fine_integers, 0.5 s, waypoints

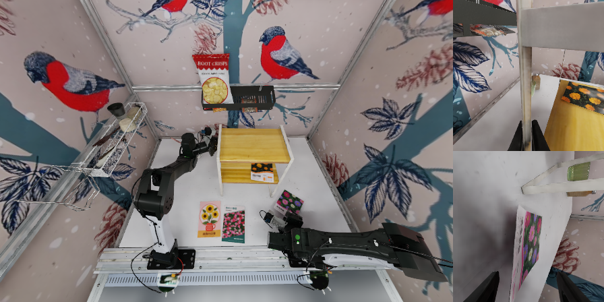R 163 -228 66, 81 -22 -54, 48 -27 84, 57. L 486 79 244, 40 -92 0, -92 -40 0, 8. Camera -52 63 796, 65 0 -76, -1 -100 0
16304,-22846,6632,18815,12434,8158,5669,48589,7906,24387,15068,-9827,15027,753

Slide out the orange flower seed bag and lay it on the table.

14775,-22352,9951,18695,14287,6614,6582,48589,7903,24389,15058,-9850,15043,308
